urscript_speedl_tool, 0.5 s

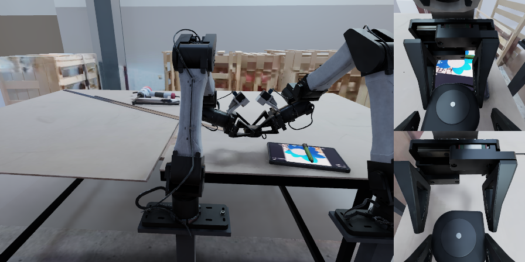R 220 287 776, -87 49 4, 6 2 100, 58. L 191 289 774, 94 33 -6, -5 -1 -100, 84. Camera 391, 0 36 93, 100 0 0

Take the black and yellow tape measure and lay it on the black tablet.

speedl(in_tool([0.000, 0.000, 0.000, 0.00, 0.00, 0.00]), a=5) # right
rq_move(209) # right
speedl(in_tool([0.001, 0.001, 0.001, 0.00, 0.00, 0.00]), a=5) # left
rq_move(28) # left
